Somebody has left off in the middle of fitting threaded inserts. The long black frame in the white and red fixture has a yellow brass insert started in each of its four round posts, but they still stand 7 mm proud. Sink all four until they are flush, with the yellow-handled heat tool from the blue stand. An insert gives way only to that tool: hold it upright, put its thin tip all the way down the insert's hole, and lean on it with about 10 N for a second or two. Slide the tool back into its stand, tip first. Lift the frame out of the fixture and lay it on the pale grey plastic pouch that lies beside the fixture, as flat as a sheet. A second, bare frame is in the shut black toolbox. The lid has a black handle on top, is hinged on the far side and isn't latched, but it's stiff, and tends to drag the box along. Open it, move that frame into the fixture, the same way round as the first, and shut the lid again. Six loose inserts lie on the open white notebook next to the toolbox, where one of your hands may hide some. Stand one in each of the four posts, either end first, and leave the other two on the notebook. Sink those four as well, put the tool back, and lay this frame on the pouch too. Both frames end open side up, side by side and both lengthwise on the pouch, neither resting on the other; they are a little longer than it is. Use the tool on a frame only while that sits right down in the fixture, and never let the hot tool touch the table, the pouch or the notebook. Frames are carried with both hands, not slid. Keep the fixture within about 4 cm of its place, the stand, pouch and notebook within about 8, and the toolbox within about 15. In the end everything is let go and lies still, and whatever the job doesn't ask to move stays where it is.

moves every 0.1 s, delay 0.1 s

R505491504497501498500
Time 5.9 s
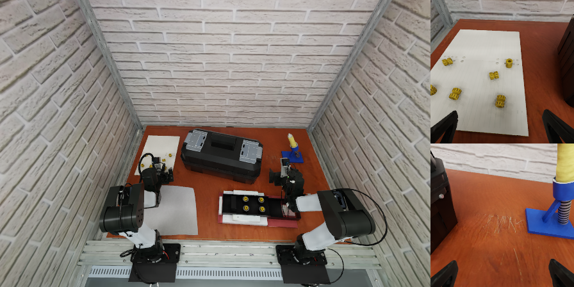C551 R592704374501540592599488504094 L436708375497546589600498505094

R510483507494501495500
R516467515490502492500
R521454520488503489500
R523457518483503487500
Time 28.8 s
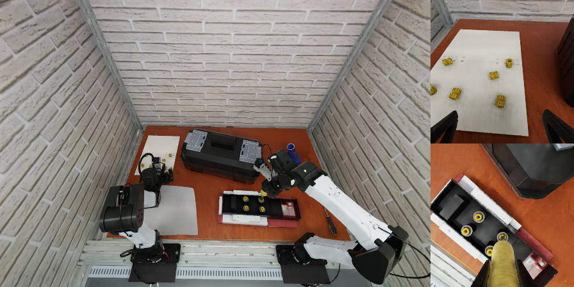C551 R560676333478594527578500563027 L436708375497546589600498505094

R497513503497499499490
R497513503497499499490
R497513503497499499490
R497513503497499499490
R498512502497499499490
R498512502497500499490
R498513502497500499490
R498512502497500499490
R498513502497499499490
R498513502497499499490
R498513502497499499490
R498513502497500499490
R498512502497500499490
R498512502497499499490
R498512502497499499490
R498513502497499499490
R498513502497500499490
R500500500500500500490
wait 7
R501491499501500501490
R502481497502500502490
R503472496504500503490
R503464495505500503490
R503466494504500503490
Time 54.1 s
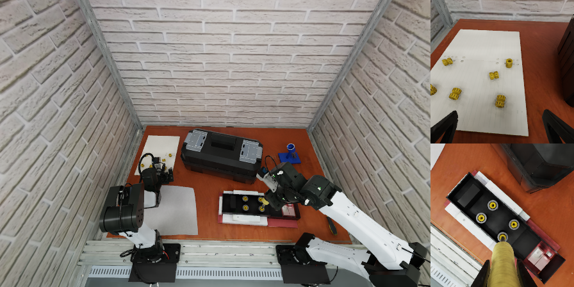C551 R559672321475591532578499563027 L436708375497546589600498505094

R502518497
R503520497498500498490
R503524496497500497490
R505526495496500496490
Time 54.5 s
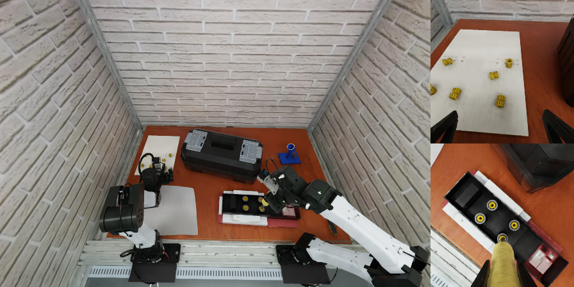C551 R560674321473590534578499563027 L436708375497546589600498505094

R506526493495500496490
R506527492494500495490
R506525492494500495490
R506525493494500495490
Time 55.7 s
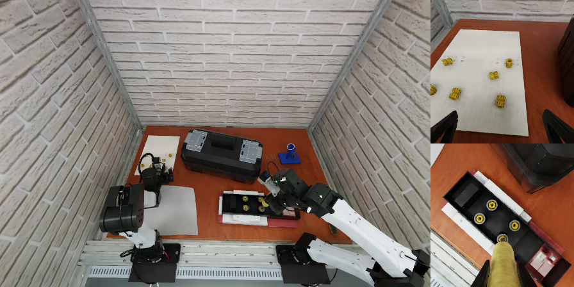C551 R560676320472589536578499563027 L436708375497546589600498505094

R506526493493500494490
R506526493493500494490
R506526493493500494490
R506526493493500494490
R506526493493500494490
R506527493493500494490
R500500500500500500490
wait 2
R500503500
R500503500
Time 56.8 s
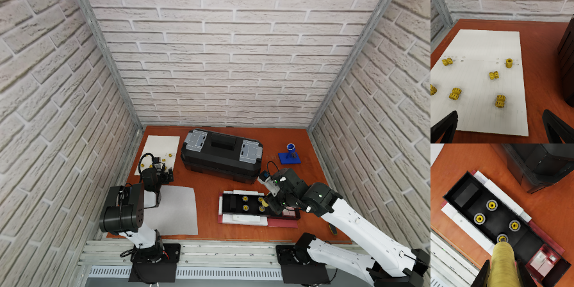C551 R560676320472589536578499563027 L436708375497546589600498505094

R500503500
R500503500
R500503500
R500503500
R500503500
R500503500
R500503500
R500503500
R500502500
R500502500
R500492500
R500482500
R499471500499500499490
R500462499
R501463497
R502468497
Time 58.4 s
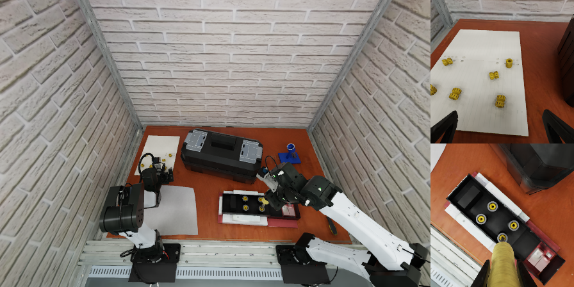C551 R559670322474591533578499563027 L436708375497546589600498505094

R506477507501502499490
R510482515502504497490
R514482527503506495490
R517480534505506493490
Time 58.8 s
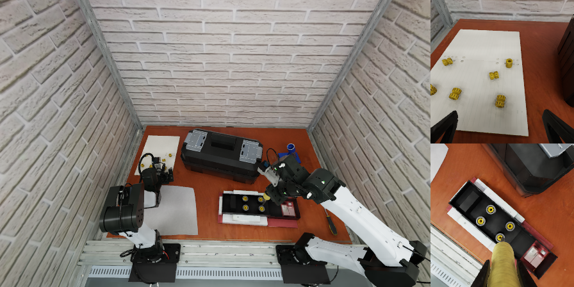C551 R560665326478591534580498560027 L436708375497546589600498505094

R517476539507506492490
R514479530507504493490
R515480530506504493490
R517479532506505492490
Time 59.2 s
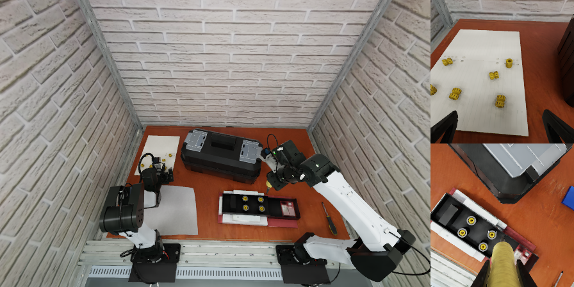C551 R564661337487591538584490554027 L436708375497546589600498505094

R519477539507506491490
R516480531507505492490
R517483530506505492490
R518483532506506492490
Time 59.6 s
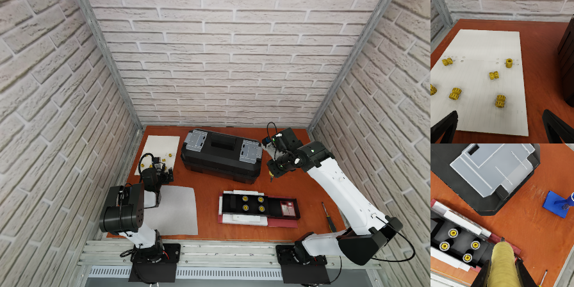C551 R567658348495591542586483548027 L436708375497546589600498505094

R520481539507507491490
R516483531507505492490
R517485531507505491490
R517484534508506491490
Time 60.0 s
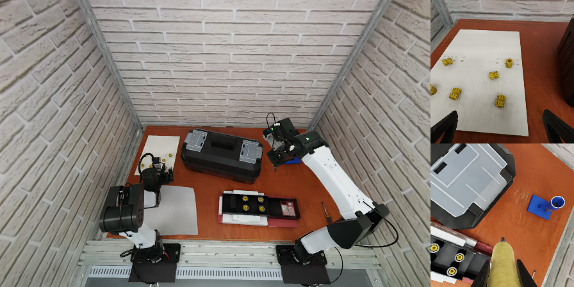C551 R572657359505590544587475542027 L436708375497546589600498505094

R520483543509508490490
R517486535508507492490
R517487536508507492490
R518486537508507491490
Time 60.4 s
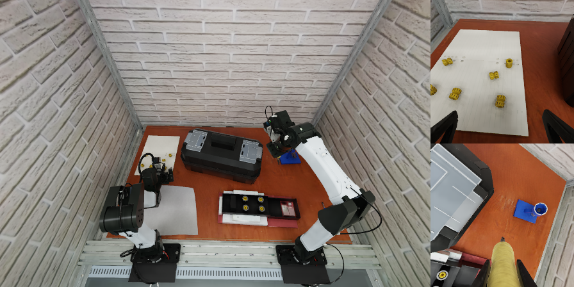C551 R576657370515587546587467535027 L436708375497546589600498505094

R520485544510508490490
R518487536509507491490
R518488534508507491490
R516486532508507492490
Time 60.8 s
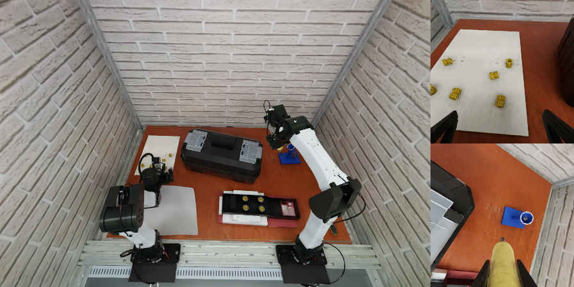C551 R580658382525584548587459528027 L436708375497546589600498505094

R516484532509507492490
R516487527507507492490
R515487521506506493490
R512486515506504494490
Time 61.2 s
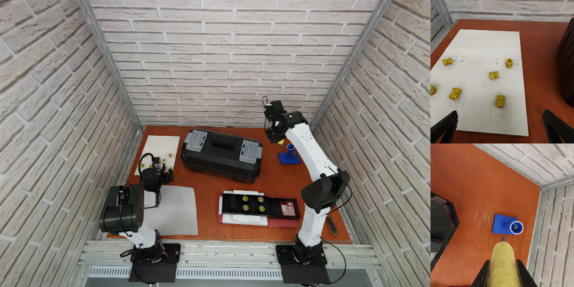C551 R583658393533580550585452521027 L436708375497546589600498505094

R512489509505503495490
R512491506504503496490
R512493507504503497490
R511496507503503497490
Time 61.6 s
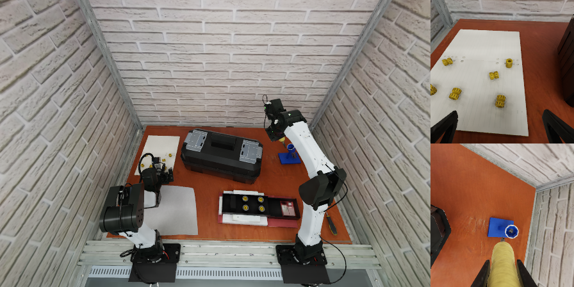C551 R585658394535579550585450518027 L436708375497546589600498505094

R510498507503502497490
R510500507503502497490
R509499506503501497490
R508495505503501497490
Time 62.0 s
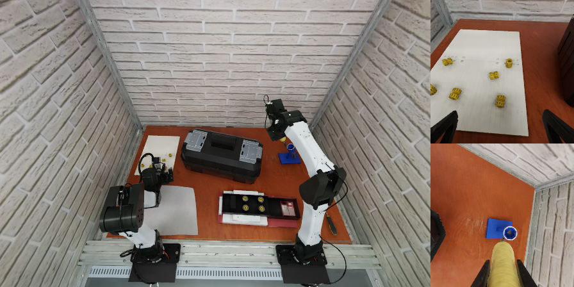C551 R586660396536579550585450517027 L436708375497546589600498505094

R506491504503501497490
R504490503503501497490
R504490502503501498490
R504490502503501498490
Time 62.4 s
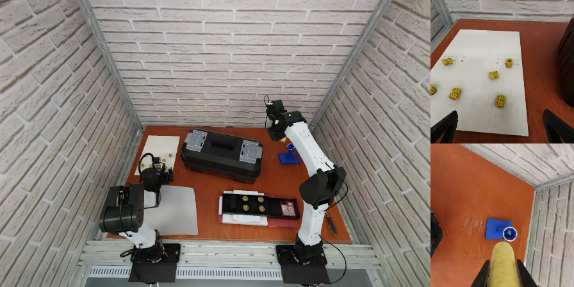C551 R587661396537579550584449518027 L436708375497546589600498505094

R504489502503501498490
R503490502503501499490
R502493501
hold
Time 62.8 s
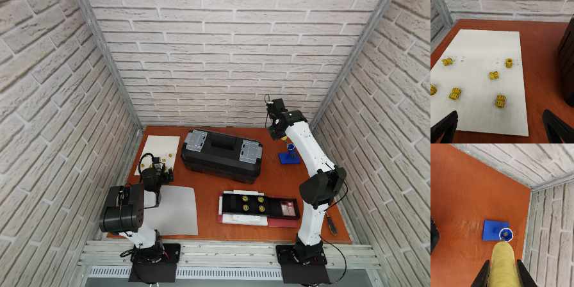C551 R588658397538576552584448515027 L436708375497546589600498505094

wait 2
R503502500
R505503501499501500490
R507504502
R507505503498501500490
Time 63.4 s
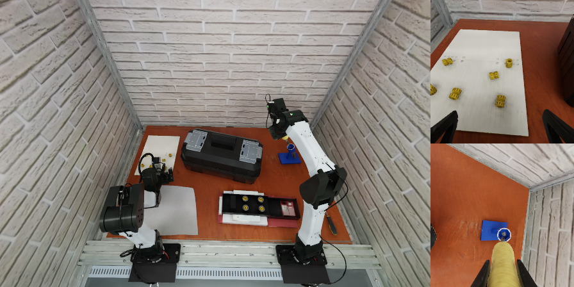C551 R589658397539576551584447515027 L436708375497546589600498505094

R504506503
R501505502
R499505500
R498503500
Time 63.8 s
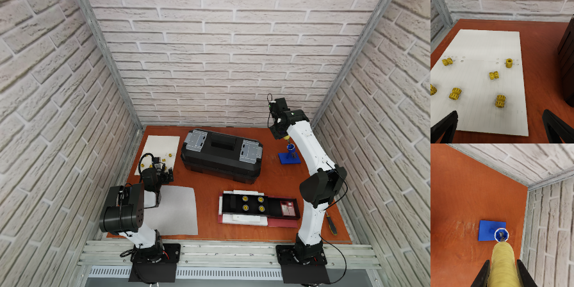C551 R591659398540576550584447514027 L436708375497546589600498505094

R498503500
R498503500
R498503499
R499503499
R499502499
R499502499
R499502499
hold
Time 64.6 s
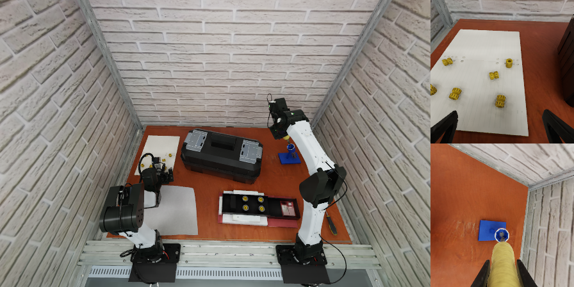C551 R591659398540577550584447515027 L436708375497546589600498505094

hold
hold
R504509501
R509516503498500500490
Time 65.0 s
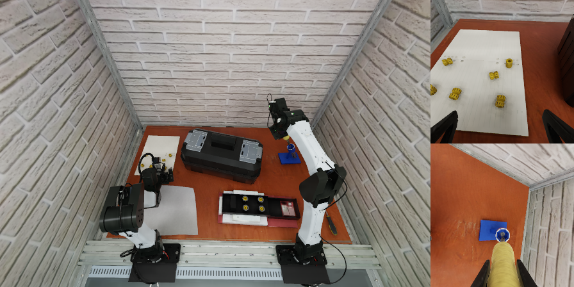C551 R591660398539577550584448515027 L436708375497546589600498505094

R514524504
R516522506500501501490
R516521507
R516520503500500502490
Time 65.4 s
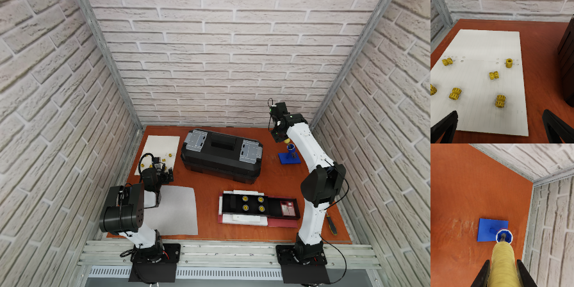C551 R595669399541579546583447517027 L436708375497546589600498505094

R513518503
R513518500501500502490
R507509499
R505505499502500502490
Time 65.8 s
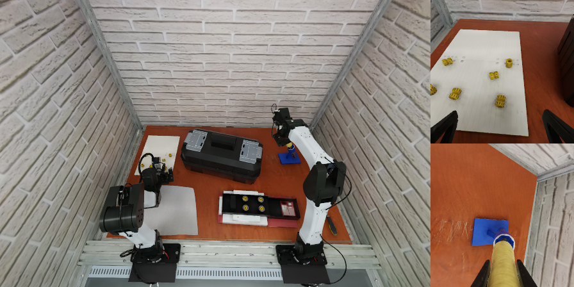C551 R602679401542580543584448516027 L436708375497546589600498505094

R504503499502499502490
R506505499
R503503498
R502500498502500503490
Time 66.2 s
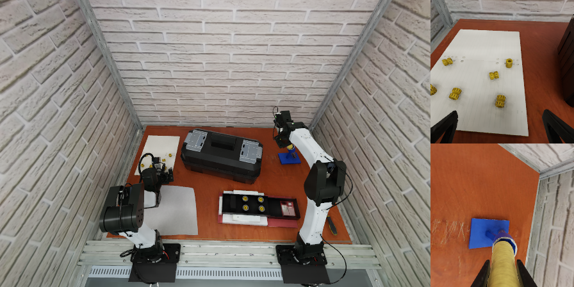C551 R604682401542580543583447517027 L436708375497546589600498505094

R501502498501500503490
R501502498
R502504498
R502505499
